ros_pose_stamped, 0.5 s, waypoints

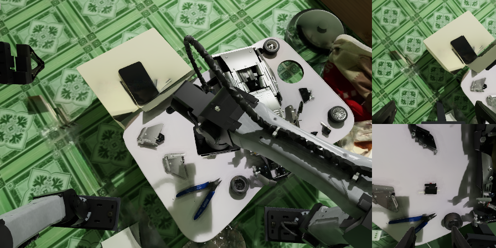R 180 -52 111, -2 -3 -100, 22 -98 3, 43. L 274 345 310, 45 -1 -89, 0 -100 1, 93. Camera 52 0 746, 27 4 -96, 6 -100 -2
right_pose: {position: {x: 0.1798, y: -0.0520, z: 0.1115}, orientation: {x: 0.994, y: 0.109, z: -0.010, w: 0.016}}
right_gripper: {position: 0.0432}
left_pose: {position: {x: 0.2740, y: 0.3446, z: 0.3101}, orientation: {x: 0.972, y: 0.001, z: 0.233, w: 0.006}}
left_gripper: {position: 0.0932}

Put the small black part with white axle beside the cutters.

right_pose: {position: {x: 0.1796, y: -0.0480, z: 0.1215}, orientation: {x: 0.994, y: 0.107, z: -0.002, w: -0.003}}
right_gripper: {position: 0.0435}
left_pose: {position: {x: 0.2739, y: 0.3446, z: 0.3102}, orientation: {x: 0.972, y: 0.001, z: 0.234, w: 0.006}}
